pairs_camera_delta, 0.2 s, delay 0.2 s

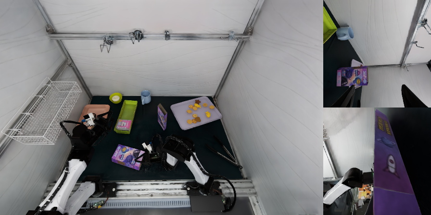R -158 337 857, -99 16 2, 11 62 78, 2. L -284 52 757, 43 -66 62, 15 -62 -77, 70. Camera 927, 1 -63 -78

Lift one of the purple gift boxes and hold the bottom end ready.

R: position x=+4 y=+2 z=+0 rotation rx=-0.4 ry=-0.1 rz=+0.0 grip=-2 | L: position x=+0 y=+0 z=+0 grip=+1
